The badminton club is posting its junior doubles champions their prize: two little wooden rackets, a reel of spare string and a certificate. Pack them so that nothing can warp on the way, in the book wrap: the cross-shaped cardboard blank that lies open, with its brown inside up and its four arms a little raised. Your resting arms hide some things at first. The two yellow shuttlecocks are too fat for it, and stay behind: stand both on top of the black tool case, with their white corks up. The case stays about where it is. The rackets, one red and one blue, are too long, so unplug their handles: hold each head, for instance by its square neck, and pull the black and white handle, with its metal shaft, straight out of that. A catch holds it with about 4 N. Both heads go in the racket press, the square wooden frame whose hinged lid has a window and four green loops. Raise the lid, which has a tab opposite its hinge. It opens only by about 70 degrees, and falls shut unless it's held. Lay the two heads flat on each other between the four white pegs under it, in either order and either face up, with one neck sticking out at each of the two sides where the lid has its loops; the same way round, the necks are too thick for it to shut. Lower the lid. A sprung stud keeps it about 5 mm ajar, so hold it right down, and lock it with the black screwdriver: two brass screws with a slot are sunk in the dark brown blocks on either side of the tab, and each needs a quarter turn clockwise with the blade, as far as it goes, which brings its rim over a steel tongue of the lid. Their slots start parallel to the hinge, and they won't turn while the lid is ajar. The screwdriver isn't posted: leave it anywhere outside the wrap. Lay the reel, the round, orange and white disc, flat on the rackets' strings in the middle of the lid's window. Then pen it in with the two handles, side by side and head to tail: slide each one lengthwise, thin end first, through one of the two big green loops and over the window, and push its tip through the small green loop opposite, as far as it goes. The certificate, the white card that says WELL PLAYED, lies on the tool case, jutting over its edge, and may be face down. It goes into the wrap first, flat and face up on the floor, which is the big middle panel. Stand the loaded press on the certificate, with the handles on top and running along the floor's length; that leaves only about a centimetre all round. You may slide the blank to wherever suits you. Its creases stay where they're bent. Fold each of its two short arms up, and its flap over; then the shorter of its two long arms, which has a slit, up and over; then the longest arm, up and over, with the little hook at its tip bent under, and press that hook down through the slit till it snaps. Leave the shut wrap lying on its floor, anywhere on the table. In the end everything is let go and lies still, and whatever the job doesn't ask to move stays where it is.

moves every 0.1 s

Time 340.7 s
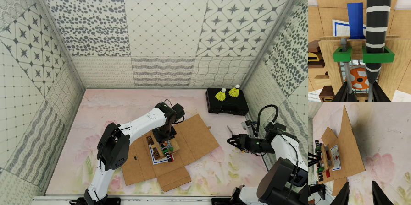C550 R592685344441568544575566498035 L511695351500600500592500539037

R502498502 L499502498
R501498503 L500501498
R501498502
R501499502
R501499501
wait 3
L504506504502502498500
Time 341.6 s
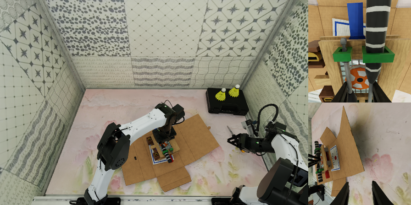C550 R592685345442569544576565498035 L511695350500600499592500539037

L509512507505504496500
L506519503503504497500
L502520499502504498500
L500516498501503499500
L500511498
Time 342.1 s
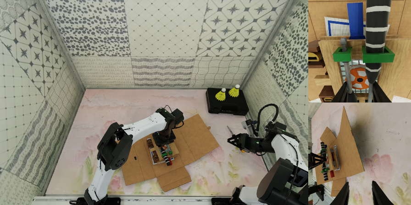C550 R592684345442568544576565499035 L511703349500600499594501535037

L501507500502502499500
L501506500
L501505500
L500506500501501499500
L500505501
